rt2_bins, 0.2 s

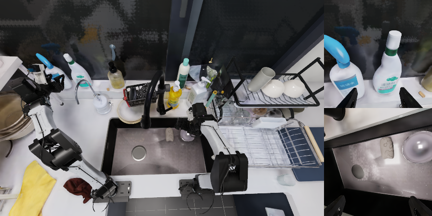R 306 -164 286, 21 34 -92, -18 -91 -37, 94. L 522 519 498, 98 -8 -20, -7 -100 2, 64. Camera -3 4 1079, 50 -5 -87, -3 -100 4

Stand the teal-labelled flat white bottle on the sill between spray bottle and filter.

0 128 128 128 128 128 128 0 128 128 128 128 128 128 80
